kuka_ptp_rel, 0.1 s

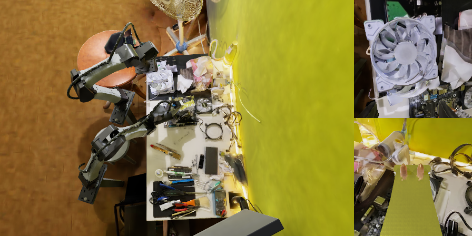R joints 58 131 78 38 15 3, 359 280 90, 71 66 -26, 68 -73 2, 33. L joints 47 64 67 -74 -6 -61, 141 398 200, 15 32 -94, 92 29 25, 60. Camera 437 -119 1255, -9 28 -96, 96 29 0

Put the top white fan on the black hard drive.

R: PTP_REL {A1 -0.01, A2 0.69, A3 -0.01, A4 0.57, A5 0.02, A6 0.07}
R: GRIP(0.0)
L: PTP_REL {A1 -0.03, A2 -0.06, A3 -0.13, A4 0.01, A5 -0.02, A6 -0.04}
L: GRIP(59.9)
